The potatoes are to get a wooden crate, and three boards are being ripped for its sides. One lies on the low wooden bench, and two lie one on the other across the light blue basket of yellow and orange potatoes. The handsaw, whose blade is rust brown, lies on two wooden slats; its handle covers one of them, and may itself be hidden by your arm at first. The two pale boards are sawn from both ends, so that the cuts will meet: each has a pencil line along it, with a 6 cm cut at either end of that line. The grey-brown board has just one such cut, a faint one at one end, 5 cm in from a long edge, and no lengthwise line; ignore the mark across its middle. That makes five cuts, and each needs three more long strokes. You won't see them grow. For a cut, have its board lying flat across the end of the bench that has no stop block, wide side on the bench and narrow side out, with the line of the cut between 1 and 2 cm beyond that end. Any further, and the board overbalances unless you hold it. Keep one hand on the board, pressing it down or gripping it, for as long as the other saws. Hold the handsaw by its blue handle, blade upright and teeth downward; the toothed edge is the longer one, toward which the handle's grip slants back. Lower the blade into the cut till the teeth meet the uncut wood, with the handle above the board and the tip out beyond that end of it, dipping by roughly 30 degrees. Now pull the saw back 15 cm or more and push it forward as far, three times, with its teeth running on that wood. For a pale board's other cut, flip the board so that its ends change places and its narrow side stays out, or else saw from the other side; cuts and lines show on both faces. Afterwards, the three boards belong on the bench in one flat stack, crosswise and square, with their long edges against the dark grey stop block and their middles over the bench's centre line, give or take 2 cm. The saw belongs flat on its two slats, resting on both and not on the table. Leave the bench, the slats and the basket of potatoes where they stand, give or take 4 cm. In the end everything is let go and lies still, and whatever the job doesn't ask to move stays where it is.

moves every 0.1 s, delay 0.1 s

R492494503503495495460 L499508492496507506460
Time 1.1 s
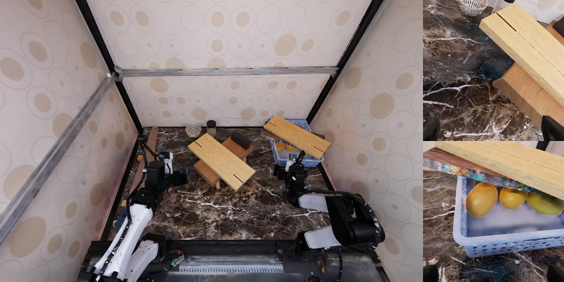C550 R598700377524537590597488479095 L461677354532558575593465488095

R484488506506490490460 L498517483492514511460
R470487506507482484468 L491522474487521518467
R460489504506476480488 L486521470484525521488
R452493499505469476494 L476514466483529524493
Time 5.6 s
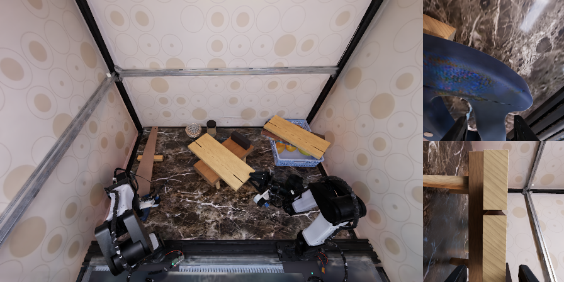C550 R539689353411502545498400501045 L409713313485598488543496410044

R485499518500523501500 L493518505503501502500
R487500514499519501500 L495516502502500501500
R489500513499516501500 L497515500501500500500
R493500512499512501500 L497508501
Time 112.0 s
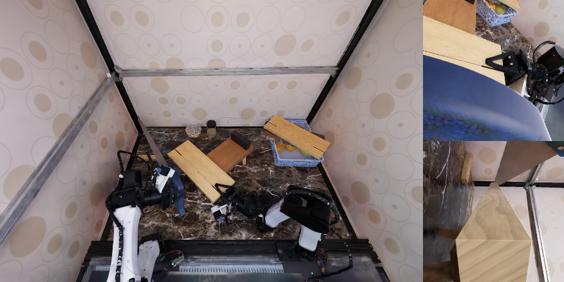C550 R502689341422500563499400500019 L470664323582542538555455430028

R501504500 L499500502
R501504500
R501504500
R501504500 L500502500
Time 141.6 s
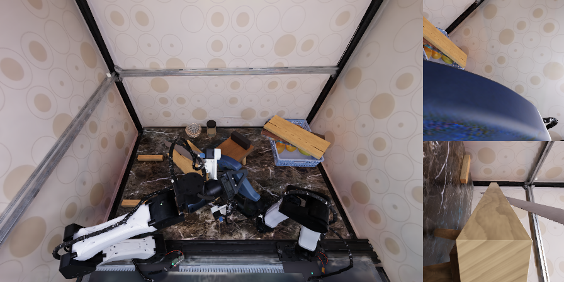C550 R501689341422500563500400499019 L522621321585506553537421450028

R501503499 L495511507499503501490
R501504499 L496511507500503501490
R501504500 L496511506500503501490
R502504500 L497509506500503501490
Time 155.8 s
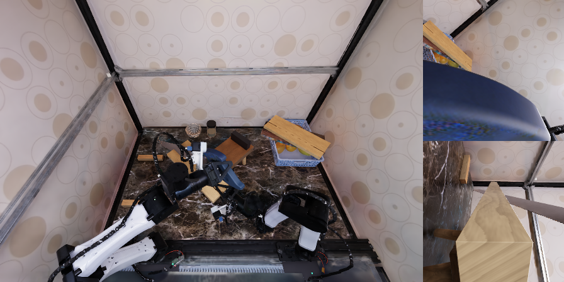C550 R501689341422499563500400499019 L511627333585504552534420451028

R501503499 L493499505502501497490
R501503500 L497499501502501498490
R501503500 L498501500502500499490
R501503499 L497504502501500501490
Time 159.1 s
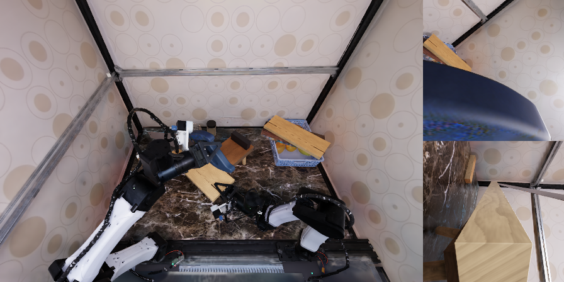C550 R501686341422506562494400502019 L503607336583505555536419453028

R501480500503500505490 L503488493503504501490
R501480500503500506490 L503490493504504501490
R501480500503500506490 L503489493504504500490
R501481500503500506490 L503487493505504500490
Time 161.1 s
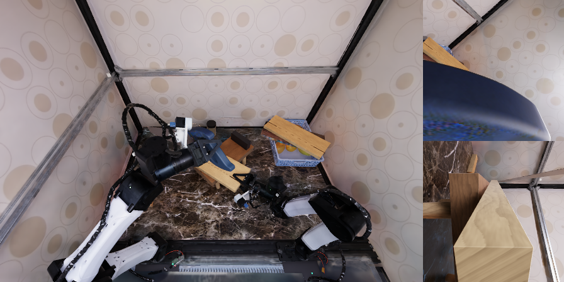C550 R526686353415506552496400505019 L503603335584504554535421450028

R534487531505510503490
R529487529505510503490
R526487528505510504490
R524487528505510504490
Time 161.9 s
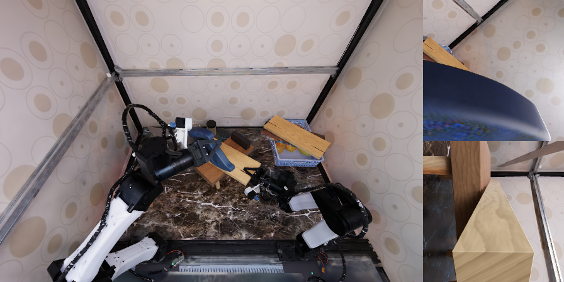C550 R537686361416505554497400504019 L503604335584504554535421450028

R521492530506513503490
R519494528505513503490
R518495527505513503490
R517498526505513503490
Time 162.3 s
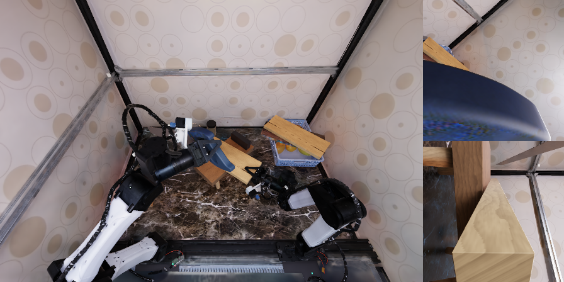C550 R538687362416503554498400502019 L503604335584504554535421450028

R516500525504513502490
R516498524503513502490
R516500523502513501490
R516503523501513501490
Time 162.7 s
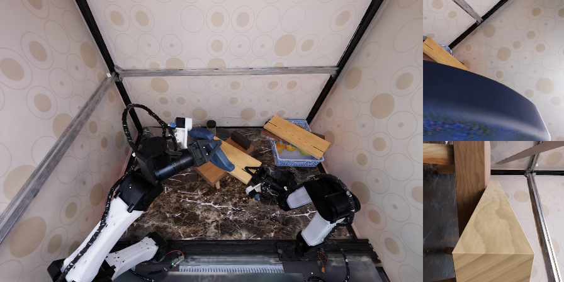C550 R538688363416502555499400501019 L503604335584504554535421450028

R516506523500513500490
R516506522500513500490
R516505522500513500490
R516505522499513500490
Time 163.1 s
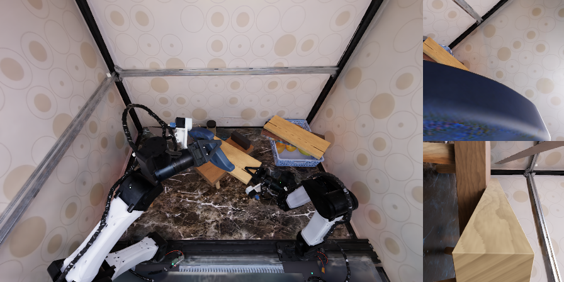C550 R538688363416501555500400501019 L503604335584504554535421450028

R516504522499513500490
R516504522499513500490
R516504522499513500490
R515504522499513500490
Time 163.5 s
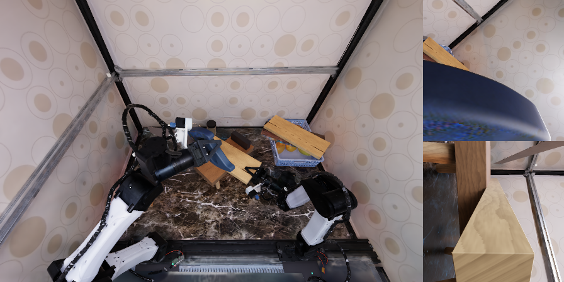C550 R538689363416500555500400500019 L503604335584504554535421450028

R515503520499513499490
R513503517499512499490
R511503514499511499490
R509503512499509499490
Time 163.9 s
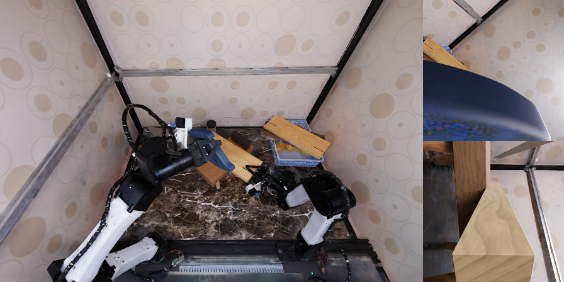C550 R540689366419500558500400500019 L503604335584504554535421450028

R508503509499508499490
R507503507499506499490
R505503505499505499490
R504503503499503500490
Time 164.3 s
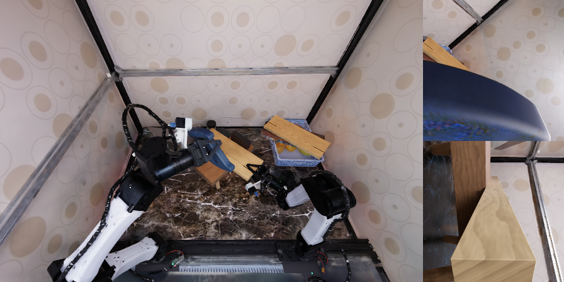C550 R541689368422500562500400500019 L503604335584504554535421450028

R502502501
R501502500
R500503500
R500503499
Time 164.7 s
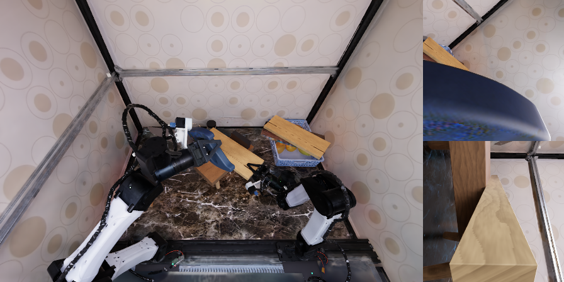C550 R542689368423500563500400500019 L503604335584504554535421450028

R500503499
R500502499
R500502499
R500502499
R500502499
R500502499
hold
R500497499501500501490
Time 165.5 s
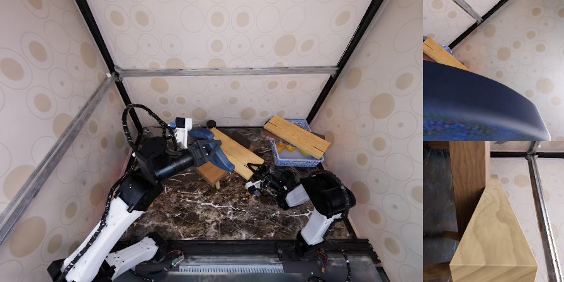C550 R542689369423500564500400500019 L503604335584504554535421450028

R500492499502500502490
R500491500502500503490
R500491500502500503490
R499491499502499503490
R499491499502499503490
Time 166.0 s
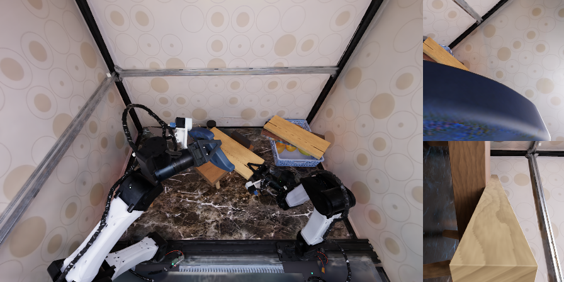C550 R542689369424500565500400500019 L503604335584504554535421450028

R499491499502499503490
R499491499502499503490
R501491500502502503490
R503491502503505503490
R504491502503506503490
R504491502503508503490
R504491501502507502490
R503492499502506502490
R503492500502505502490
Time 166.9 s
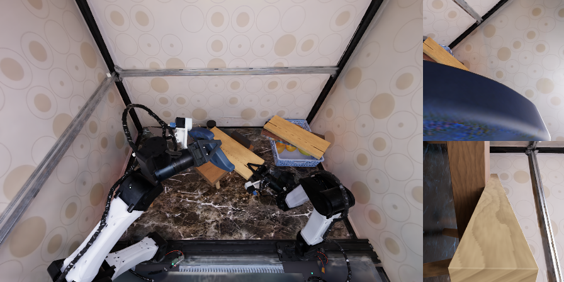C550 R542689369426500567500400500019 L503604335584504554535421450028

R504492500502505502490
R504495500501504501490
R504498500500504500490
R504501500499503499490
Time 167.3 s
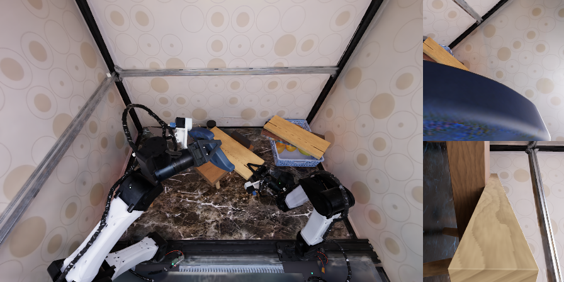C550 R542689369426500568500400500019 L503604335584504554535421450028

R504501500499504499490
R504501500499503499490
R504501500499503499490
R504501500499503499490
R504501500499503499490
R504501500499503499490
R504501500499503499490
R504501500499503499490
R504501500499503499490
R504501500499503499490
R504501500499503499490
R504501500499503499490
R504501500499503499490
R504501500499503499490
R504502500499503499490
R504502500499503499490
R501500500499503499490
R499500499
R500500499499503499490
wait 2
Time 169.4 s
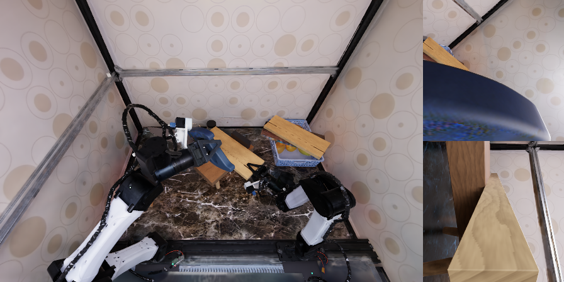C550 R542689369427500568500400500019 L503604335584504554535421450028

hold
R500500499500502499540
R500500499500501499540
R495498495500497500538
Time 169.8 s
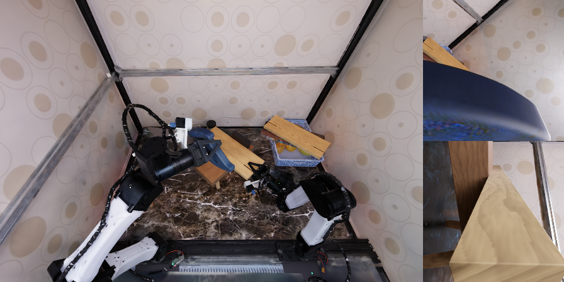C550 R548693372438507578497400506057 L503604335584504554535421450028

R480486486505487502509
R476482484507484503505
R477482485507484503500
R479483485507485503500
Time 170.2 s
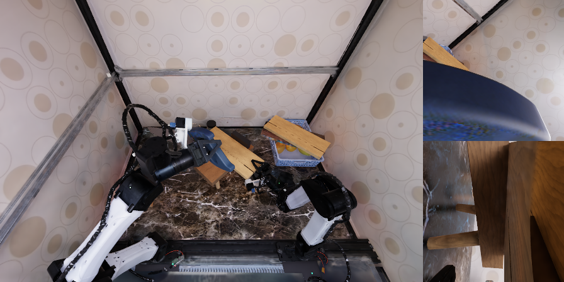C550 R548693373439507579497400507065 L503604335584504554535421450028

R481485487506486503500
R483488488504487502500
R486493489502489501500
R489496492501491501500
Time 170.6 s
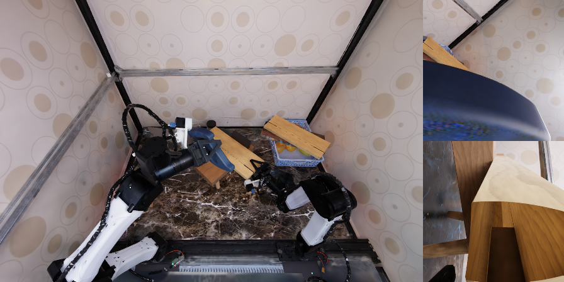C550 R545690371434502575498400502065 L503604335584504554535421450028

R492500494500493501500
R494502496499495500500
R497504498498497500500
R503503491499497500500
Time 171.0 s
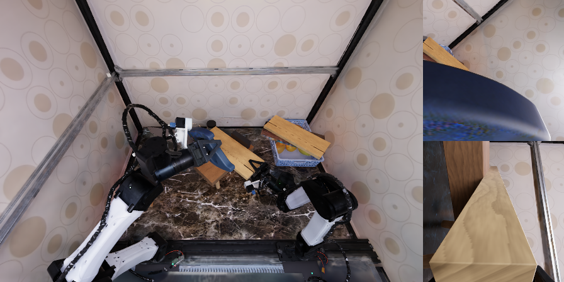C550 R543688369430500571499400499065 L503604335584504554535421450028

R508502483499496500500
R519505474498497500500
R530507469496499500500
R540508482494505500500
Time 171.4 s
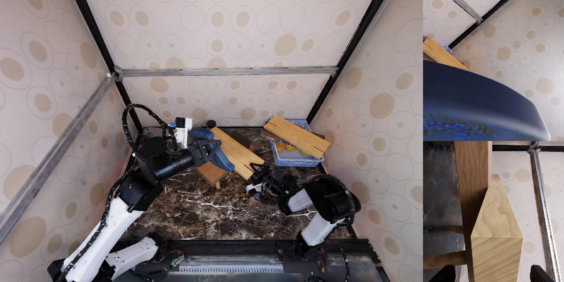C550 R549689362428502569499400502065 L503604335584504554535421450028

R545510495493508499500
R553509513491512500500
R559511522488514500500
R562506521488513502500
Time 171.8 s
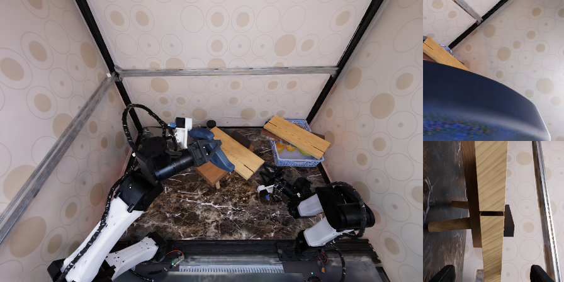C550 R564689365437504577499400505065 L503604335584504554535421450028

R563499517489511503500
R562485503495507503469
R558473491500503503469
R564469488506505500483
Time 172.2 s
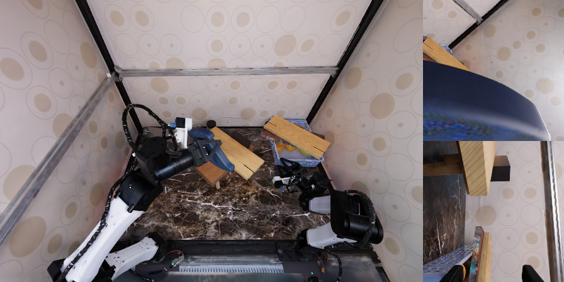C550 R587682370448503586501400504035 L503604335584504554535421450028

R570471490508508497500
R574492503504510497500
R573508514502512498500
R568527520499512500500
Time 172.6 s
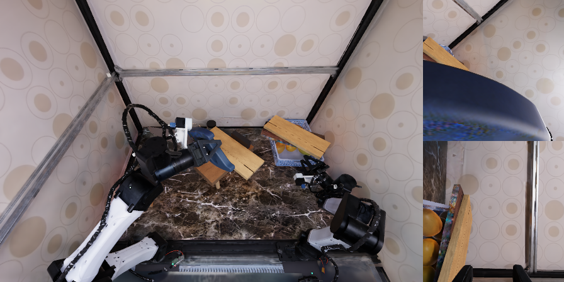C550 R612675371459497591497400496035 L503604335584504554535421450028

R564534519498514501500
R557533515499513501500
R552531512499513501500
R543527508499512501500
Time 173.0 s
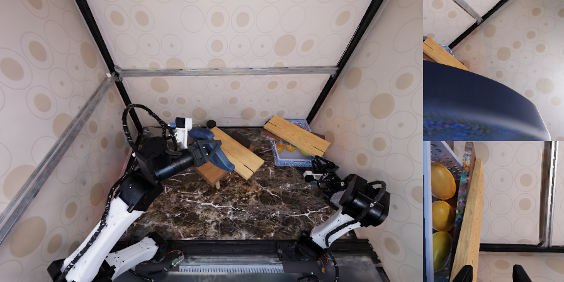C550 R630686377469499595499400499035 L503604335584504554535421450028

R536524505499511501500
R529520503498510501500
R525519502498509502500
R519515500498507502500
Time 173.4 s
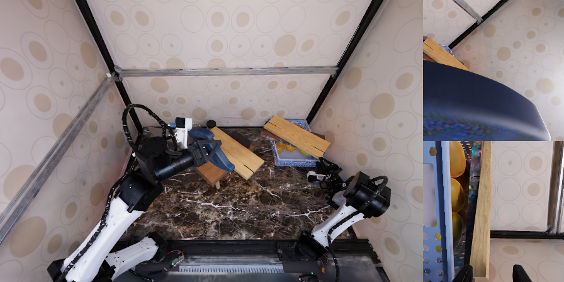C550 R637692378475500597499400499035 L503604335584504554535421450028

R514512500498506502500
R511509499498505502500
R510507499498505502500
R510507499498505502500
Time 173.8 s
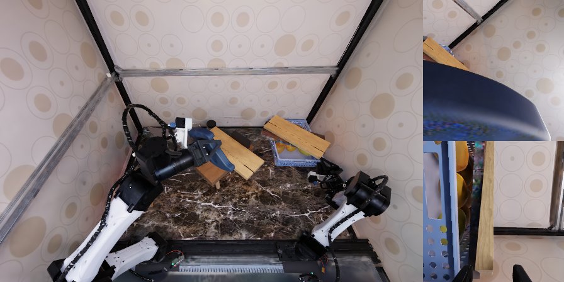C550 R638693379475500597499400499035 L503604335584504554535421450028

R510508499498505502500
R508508499498504502500
R505506500498503502500
R503504500
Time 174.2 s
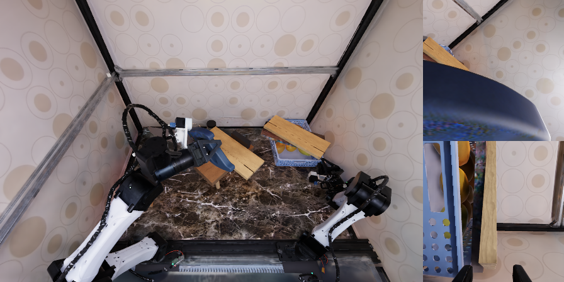C550 R641694378479500598500400500035 L503604335584504554535421450028

R501502500
hold
hold
hold
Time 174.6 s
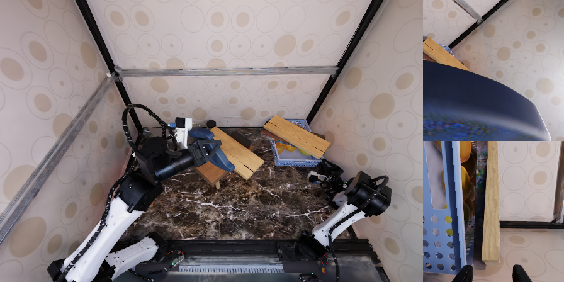C550 R641695378480501598501400501035 L503604335584504554535421450028

hold
hold
hold
R501500505500500500495
R503500511499501500495
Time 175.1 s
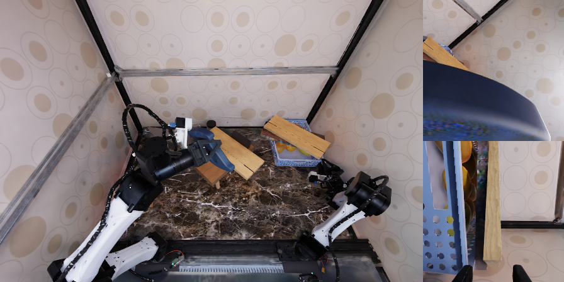C550 R641695379480501598502400502033 L503604335584504554535421450028

R503499517
R501500520
R496503522
R494505522
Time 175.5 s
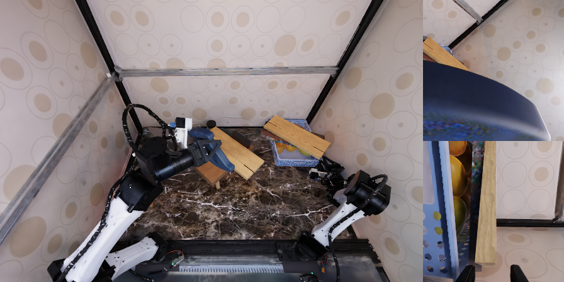C550 R643694383482501598501400501031 L503604335584504554535421450028

R494505523
R491503525
R493501521501499499500
R494501517
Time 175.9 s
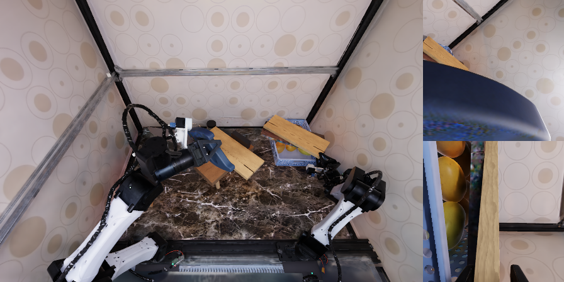C550 R641694390481502598501400502031 L503604335584504554535421450028

R495502510
R496501506
R497501504
R497501504
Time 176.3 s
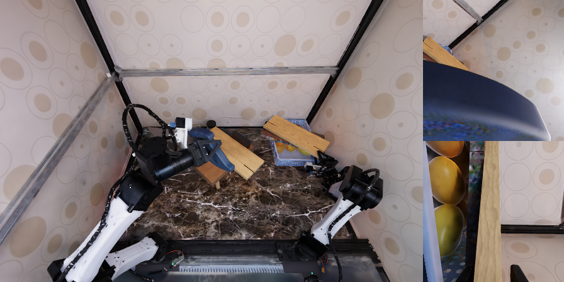C550 R641695392481502598501400502031 L503604335584504554535421450028

R497501504500499500470
R497501503500499500470
R497499503501499500482
R497500503500499500482
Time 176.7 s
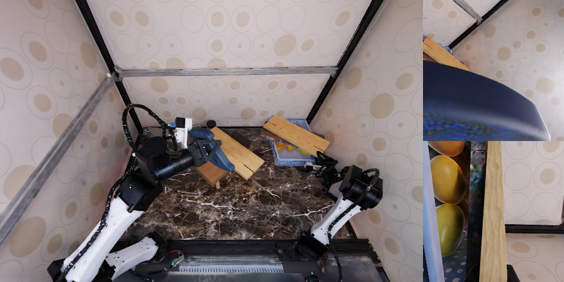C550 R641695392481502598501400502019 L503604335584504554535421450028

R497499503500499500482
R495491501501499502490
R494482499503500504490
R493473497504499504490
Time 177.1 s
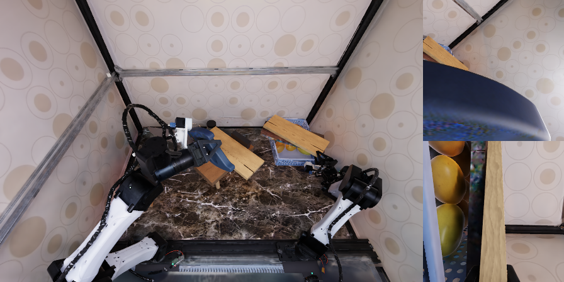C550 R640695393481502598501400502019 L503604335584504554535421450028

R491463496506499504490
R491460494506499503490
R491457494508498502490
R493459494509498500490
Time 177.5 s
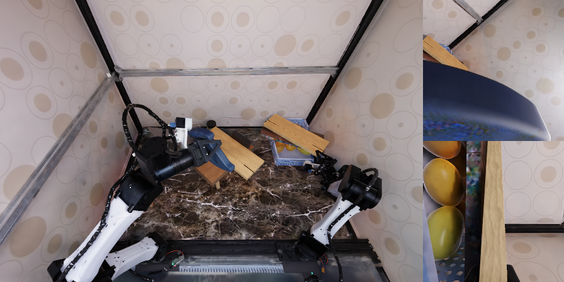C550 R639694393483503598505400504019 L503604335584504554535421450028

R494461495509498499490
R495462495510498498490
R495462495510498498490
R495462494510498498490
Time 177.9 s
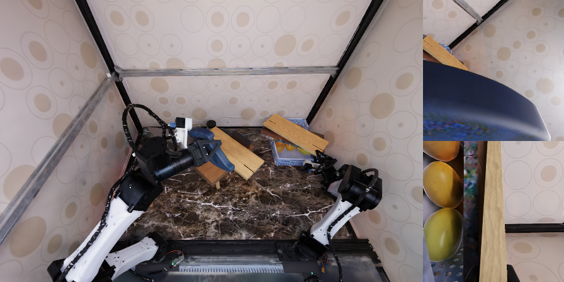C550 R639693393483503599506400504019 L503604335584504554535421450028

R495462494510498498490
R496463495510498497490
R497466498510498495490
R500469499510499493490
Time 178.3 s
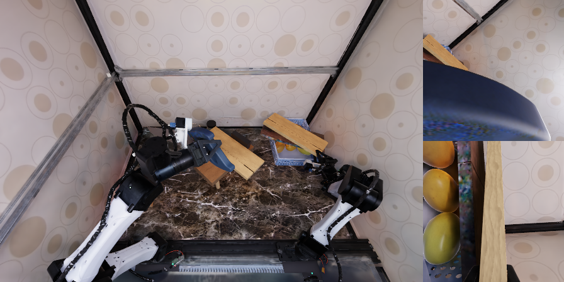C550 R637691391482502598511401504019 L503604335584504554535421450028

R501474500510500492490
R502479500509500492490
R503483500507501493490
R504487501506501494490
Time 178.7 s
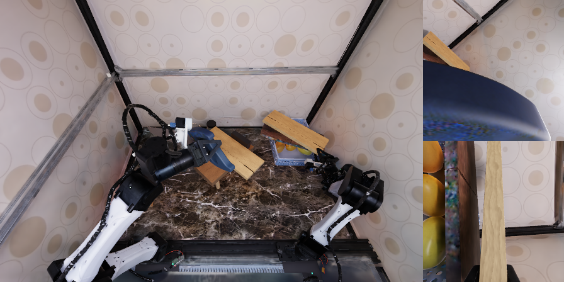C550 R636686391480498598508400500019 L503604335584504554535421450028

R504491501504502495490
R504493501503502497490
R504496502502502498490
R504498502
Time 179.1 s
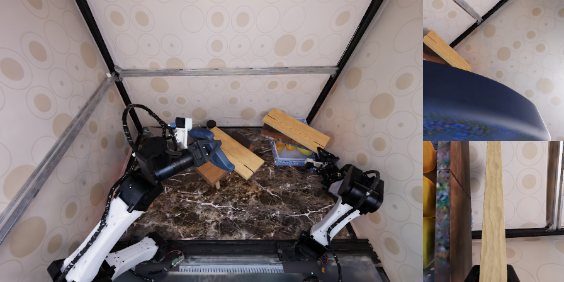C550 R636684391479495598505400496019 L503604335584504554535421450028

R504500502
R503502501
R503503500
R503504500
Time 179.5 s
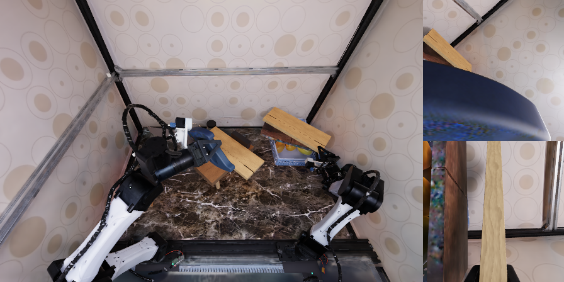C550 R636683391479494598504400495019 L503604335584504554535421450028

R502504500
R501504500
R501504500
R500504500
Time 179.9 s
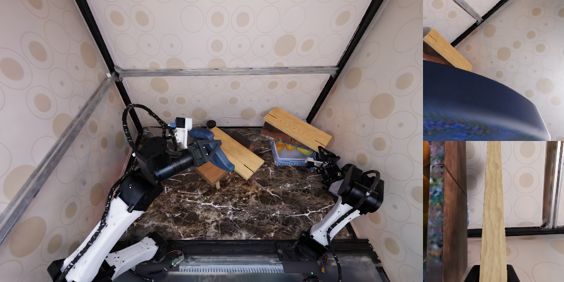C550 R637683392481494598504400495019 L503604335584504554535421450028

R499503500
R499503500
R494501499497499501490
R488498499496500501490
R475489497496499501490
R462478495496499500490
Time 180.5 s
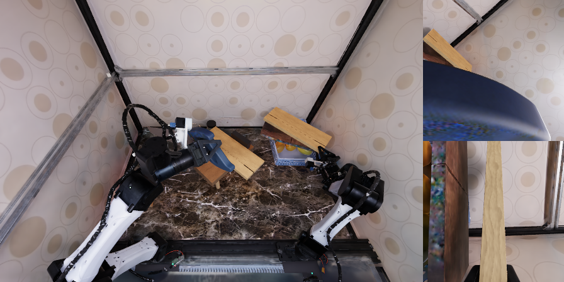C550 R636683392482496598504400497019 L503604335584504554535421450028

R454474494498497499490
R453474494499497498490
R458482494
R462489494497500500490
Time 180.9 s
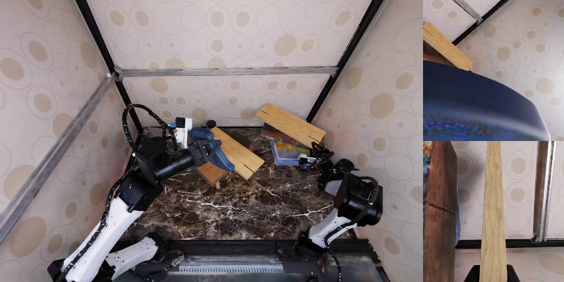C550 R621672390478495597501400495019 L503604335584504554535421450028

R464492494497502500490
R466491494498503500490
R464489493499503499490
R463486493501504499490
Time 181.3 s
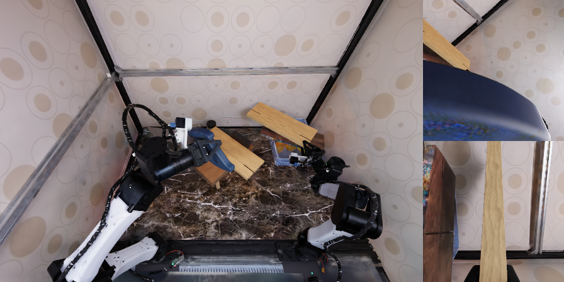C550 R608669389478498598501400498019 L503604335584504554535421450028

R464485493502504498490
R464484492503504498490
R464483491504505499490
R466482491505506499490
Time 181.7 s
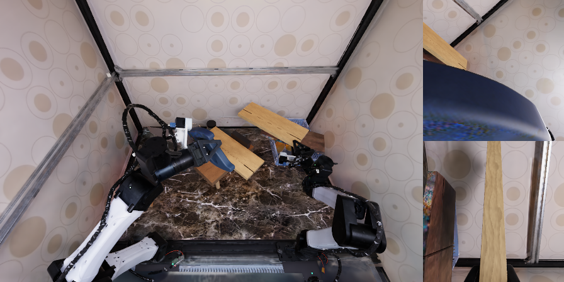C550 R594666387480500598500400500019 L503604335584504554535421450028

R465480490506506500490
R465478490507506500490
R466476489508507500490
R466474488509507501490
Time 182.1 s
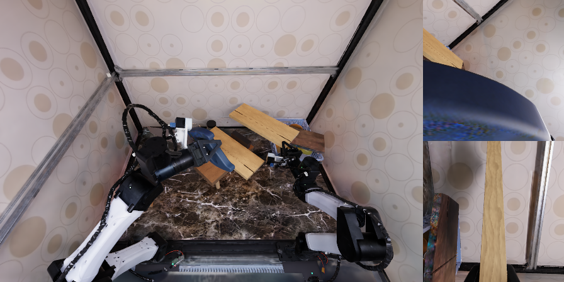C550 R580666385483502599498400502019 L503604335584504554535421450028

R467473486509507502490
R471472486510507503490
R471472485510507504490
R470472484510508504490
